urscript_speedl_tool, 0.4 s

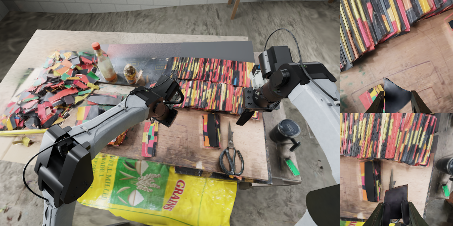R 277 516 323, 2 96 29, 100 0 -6, 34. L -12 625 338, 20 93 30, 84 -1 -54, 38. Camera 700, 0 87 50, 100 0 0

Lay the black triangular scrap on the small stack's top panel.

speedl(in_tool([0.000, 0.000, 0.000, 0.00, 0.00, 0.00]), a=5) # right
rq_move(172) # right
speedl(in_tool([-0.142, -0.054, -0.044, 0.18, 0.00, -0.51]), a=5) # left
rq_move(158) # left
